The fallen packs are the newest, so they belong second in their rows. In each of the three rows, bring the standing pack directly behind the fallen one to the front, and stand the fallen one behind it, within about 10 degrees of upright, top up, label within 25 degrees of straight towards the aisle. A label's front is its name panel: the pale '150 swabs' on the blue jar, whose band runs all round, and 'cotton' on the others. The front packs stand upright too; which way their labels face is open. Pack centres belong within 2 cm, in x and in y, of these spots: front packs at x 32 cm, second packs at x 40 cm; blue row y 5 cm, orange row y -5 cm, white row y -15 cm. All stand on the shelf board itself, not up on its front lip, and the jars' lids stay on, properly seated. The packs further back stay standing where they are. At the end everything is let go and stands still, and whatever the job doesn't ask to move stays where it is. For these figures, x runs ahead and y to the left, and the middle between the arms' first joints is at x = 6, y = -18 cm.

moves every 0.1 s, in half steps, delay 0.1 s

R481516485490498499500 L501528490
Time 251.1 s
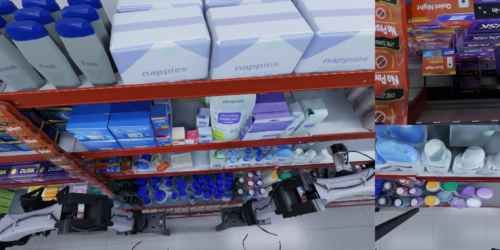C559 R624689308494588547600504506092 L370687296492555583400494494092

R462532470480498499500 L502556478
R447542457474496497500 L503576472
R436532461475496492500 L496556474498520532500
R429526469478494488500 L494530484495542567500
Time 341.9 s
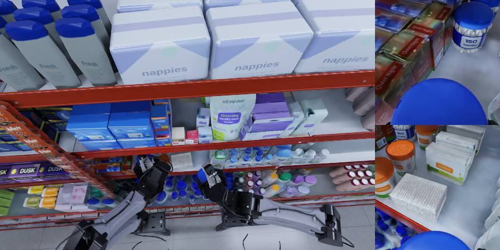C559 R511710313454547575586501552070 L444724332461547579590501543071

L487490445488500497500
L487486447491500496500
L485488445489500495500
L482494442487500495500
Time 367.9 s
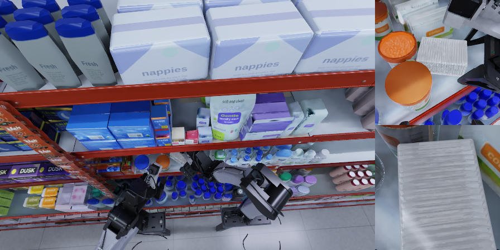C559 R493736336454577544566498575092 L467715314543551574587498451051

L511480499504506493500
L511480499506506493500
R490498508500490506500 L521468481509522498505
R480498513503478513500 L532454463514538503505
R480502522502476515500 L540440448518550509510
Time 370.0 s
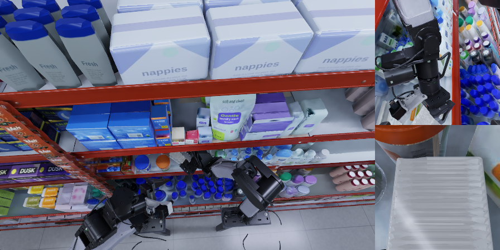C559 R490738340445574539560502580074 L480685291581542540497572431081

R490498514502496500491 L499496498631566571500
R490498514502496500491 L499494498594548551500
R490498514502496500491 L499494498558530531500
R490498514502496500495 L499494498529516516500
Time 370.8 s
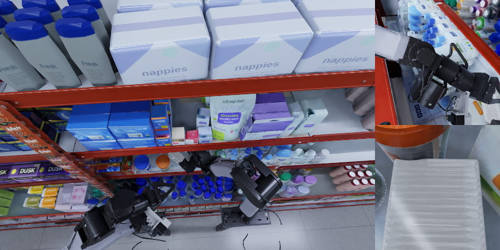C559 R489738341445574538558502581069 L480684292579544543458590485081

R515466500508506510500 L502494492
R517452498514514518500 L502492492
R519442499521520524500 L502492492
R521442491520528528500 L502492492
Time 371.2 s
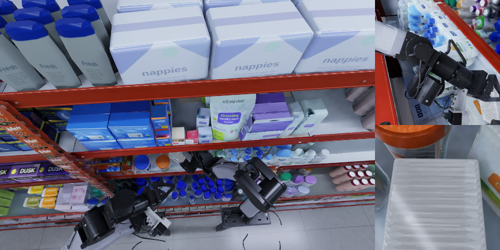C559 R491735339442570541559502580069 L480684293579544543458590485081

R523444483518532527500 L502492490498506500500
R521442466511528528500 L502494490498506500500
R520442454505522528500 L503492488498508500500
R519444443498510524500 L503492486496508499500
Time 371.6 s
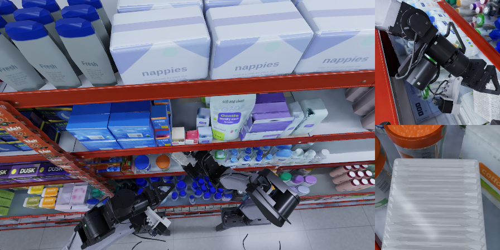C559 R493729332439562550566505575069 L479684293578544545458590486081

R520454431491500518500 L505494487496508499500
R520476437487496509500 L506494483496510499500
R520494423483484504500 L506492483496510499500
R516504407479472501500 L506494483496510499500
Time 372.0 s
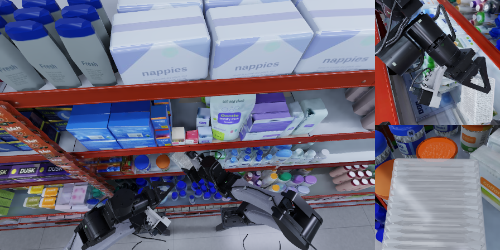C559 R495718326432554550564510576069 L479684294578544545458590486081

R514510413482472499500 L506494485496510499500
R509500407483466502500 L506494485496508499500
R510496404484460500500 L506492485496508499500
R509502418486466498500 L506494485496508499500
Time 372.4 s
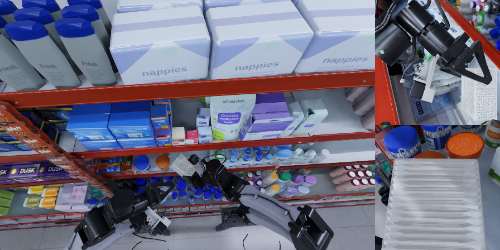C559 R496715315424554537552517584069 L479684293578544544458590487081

R511488418487464503500 L503492488496506499500
R511474418486464505500 L502492492494504499500
R510468430488468505500 L502492492495502497500
R508446436491472510500 L502492492495504497500
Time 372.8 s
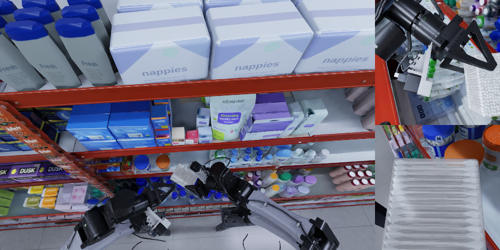C559 R497712304418553521538523590069 L479684293578544544457589487081

R510436445491476512500 L503492488494506499500
R513436450493480513500 L503492486494506499500
R512436462497486512500 L506492483494510499500
R510448470498490510500 L508494484494510499500
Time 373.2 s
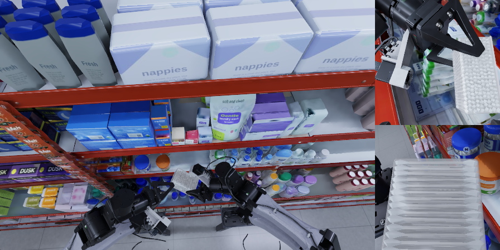C559 R498702299413548512527527592069 L479684294578544546458590486081

R510454478498494508500 L506494483494510499500
R509460482500496508500 L508494484494510499500
R508462485500498508500 L508494484496510499500
R507466487500500508500 L508494484496510499500
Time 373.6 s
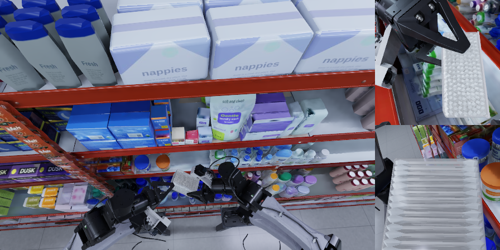C559 R499697297411545510524527593069 L479684293578544545458590486081

R507466489500500508500 L506494485496510499500
R507466489498500508500 L505494487496508499500
R507466489498500508500 L502494490496506499500
R506468491498500508500 L503494488496506499500
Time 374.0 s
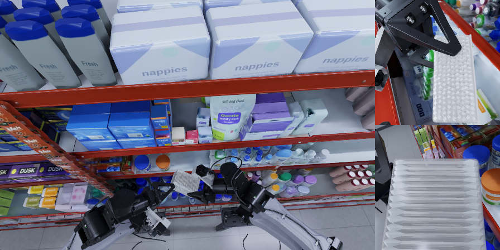C559 R499694296410543511524526594069 L479684293578544544458590487081

R506474491498500508500 L505494489494506499500
R506478493497500505500 L506494485494510499500
R506482493 L506494483494510499500
R505482495 L506494483494510499500
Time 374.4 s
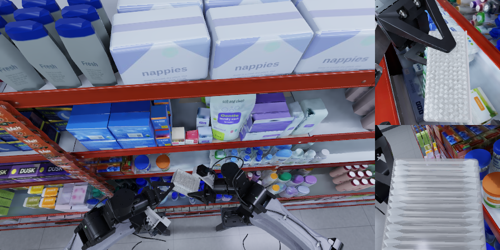C559 R499693296410542510523526594069 L479684294578544545458590486081

R505482495 L509494482494512499500
R505482495 L508494484494510499500
R503482495 L508494484494510499500
R503482495 L508494484494510499500
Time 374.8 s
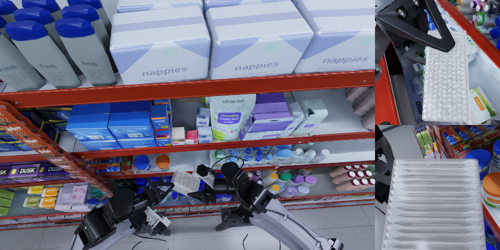C559 R499693296410542510523527594069 L479684293578544545458590486081

R503486495 L508494484496510499500
R503490495 L508494485496510499500
R503490495 L506494485496508499500
R503490497 L505494487496506499500
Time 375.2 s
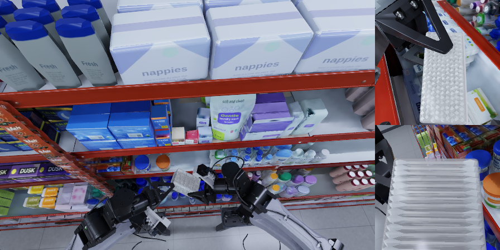C559 R499692296410542510523527593069 L479684293578544544458590486081

R503490497 L505494487496506499500
R503490497 L502494490494504499500
R503490497 L501494494494500499500
R503490497 L501494496493500496500
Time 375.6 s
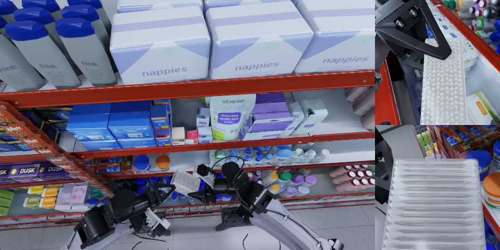C559 R499692296410542510523527593069 L480684292579544542457589489081

R503490497 L501492494493500496500
R503490497 L502494492493502496500
R503490497 L502492492493502496500
R503490497 L502494492493502496500
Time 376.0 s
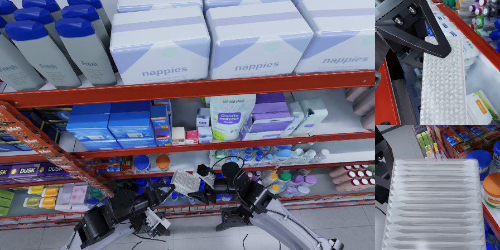C559 R499692296410542510523527593069 L480684292579544543457589488081

R503490497 L502494492493502496500
R503490497 L505492489493504496500
R502494499 L505494487493506496500
L505492487493508496500
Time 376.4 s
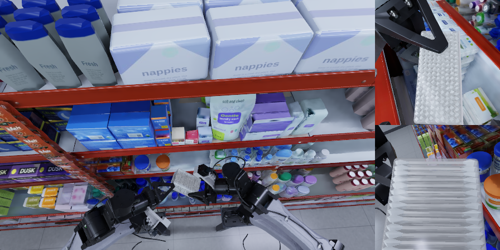C559 R500691295409541510523528593069 L479684293578544545457589488081

L505494487493506496500
L506492485495508497500
L508494484495510497500
L508494484494510499500
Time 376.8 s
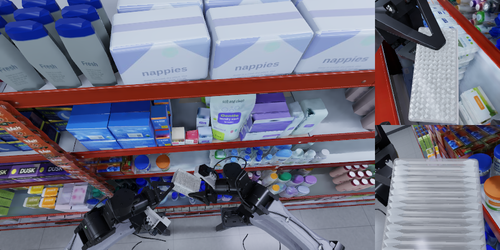C559 R500691295409540510523528593069 L479684294578544545458589486081

L508494484494510499500
L503492503497498497500
L499488520499484498500
L507490520500488498500
L519492515501492496500
L536494511500496494500
L546500512498498493500
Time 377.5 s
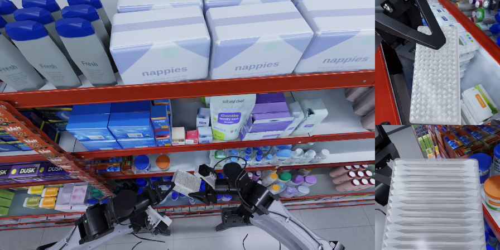C559 R500691295409540510523528593069 L480684294577544546456589489081

L552510515495498497500
L552510515495498495500
L544502507496502493500
L540500504496504491500
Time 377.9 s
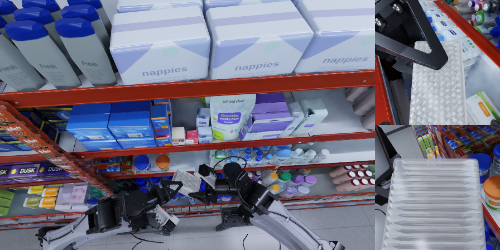C559 R500691295409540510523528593069 L487687296576546545454588489081

L538498504496504491500
L537504501496506493500
L533508500495506497500
L527508499493506496500
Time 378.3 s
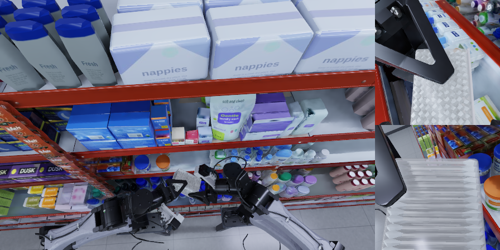C559 R500691295409540510523528593069 L490688297577545546455588489081

L526510496493506496500
L526512494492506498500
L527514492492508500500
L522510493492508498500
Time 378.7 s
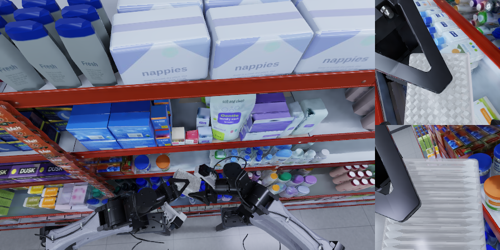C559 R500691295409540510523528593069 L492689298576546546454588488081

L518506492495506497500
L515502489495506495500
L515500489495506495495
L515500491495506495495
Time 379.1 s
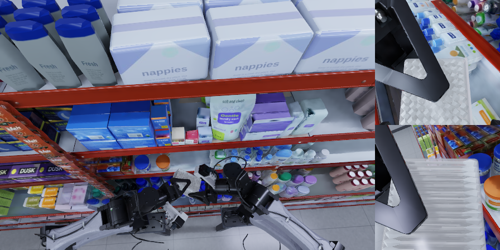C559 R500691295409540510523528593069 L493690298576547545453588488080

L513500491495506497491
L513500491495506497491
L512500493495506497491
L512500493495504497491
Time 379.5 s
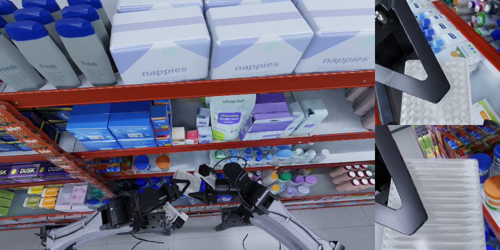C559 R500691295409540510523528593069 L493690298576547545453588488067

L513500491495506497491
L513500491495506497491
L512500493495506497491
L512500493495506497491
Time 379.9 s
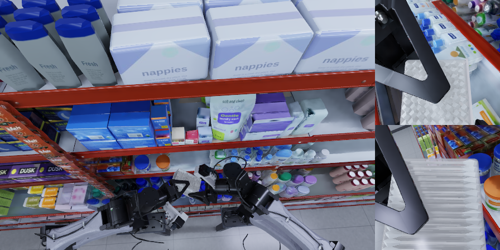C559 R500691295409540510523528593069 L493690298576547545453588488053

L513500491495506497491
L511502490495506497491
L511504490494506499491
L511504490494506499495
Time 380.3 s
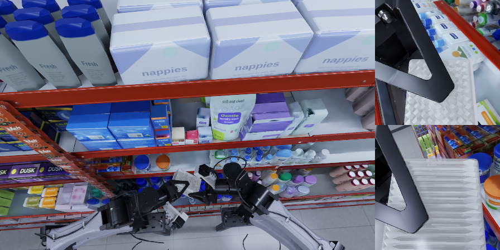C559 R500691295409540510523528593069 L493690298576546545454588489047

L511504490494506499495
L511504490494506499495
L511504490494506499506
L511504490494506499500
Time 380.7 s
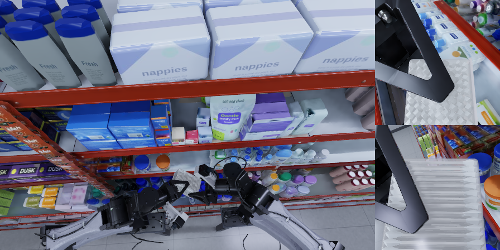C559 R500691295409540510523528593069 L493690298576546545454588489047

L510504492494506499500
L508504492494504499500
L508502492494506499500
R498496501 L508502492497504497500
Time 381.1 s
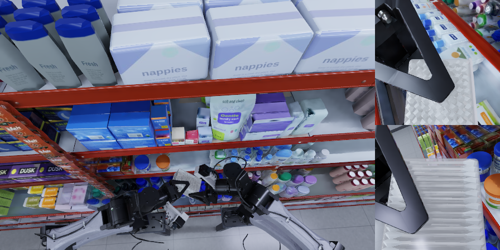C559 R500691295409540510523528593069 L493690298576546545454588488047

R498496501 L508502492497504497500
R498496501 L508502492497504497500
R498496501 L506502493497504497500
R498496501 L506502493
R498496501 L506502493
R498496501 L506500493
R498496501503500503521 L506500493
R498496501503500503521 L506500493
R498498501502500500513 L505496497
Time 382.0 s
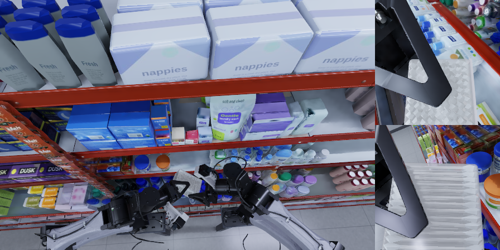C559 R500690295409539510523528593089 L494692297577548543453587487047

L502490500
R500504500 L501488502
L499488504
R516504486497494497500 L499488504
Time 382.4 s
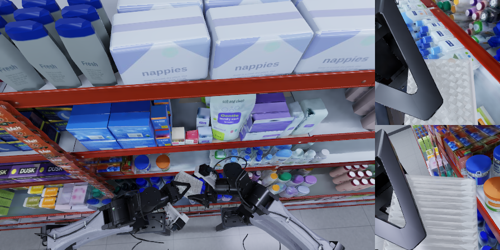C559 R500690295409539511523528593090 L494692297577548541453587487047

R534506474493490494500 L499488504
R545500468493488494500 L499488506
R552498468493488494500 L499488506
R549500479500494494500 L499488506
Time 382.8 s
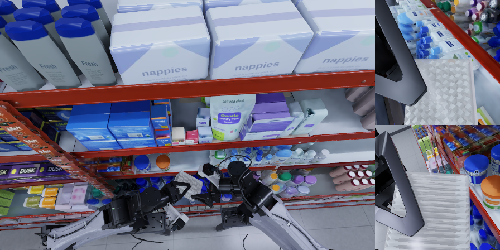C559 R505687295408538511523527594090 L494692296578548541453587487047

R545508493504500493500 L499488506
R538532506507508487500 L499488506
R533548517508514484500 L499488506
R526566527511522482500 L499488506
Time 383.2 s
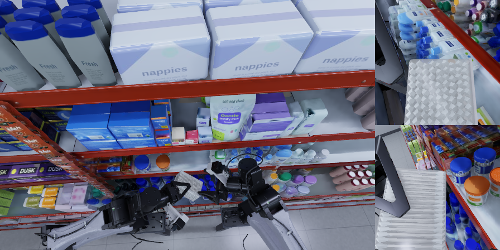C559 R510686299410538520529520594090 L494692296578548541453587487047

R525588546512534478500 L499488506
R524590566518544480500 L499490506465476476500
R524584583519552482500 L503478505429456453500
R517578587516552486500 L507466504402438431500
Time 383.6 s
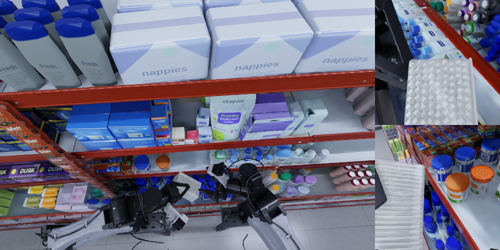C559 R512693304415538536542508591090 L492697296574554540454584471047

R511578587512548486500 L515454506389428416500
R494584573502536484500 L517446506383422410500
R478592560494526482500 L516444508379420407500
R467590549490520483500 L516444508377418407500
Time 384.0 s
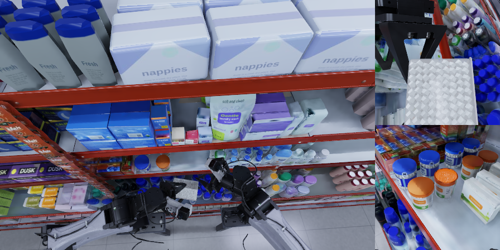C559 R510700314423537552556499583090 L492699295574555539491565424047

R461568546495518488500 L515448508377418409500
R459548545500522492500 L500472516412438434500
R458538543503522495500 L488494522445460457500
R454526542506524500500 L476510529474476473500
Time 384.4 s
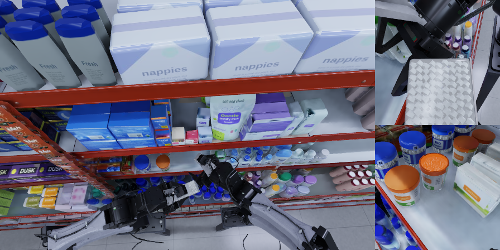C559 R503711323434546559565497576090 L491701294575555538540509409047

R452512543511524507500 L474516528488486482500
R450500549511524513500 L476518523495492486500
R451486555514526518500 L479518519501498488500
R459482564515526522500 L474520522506496491500
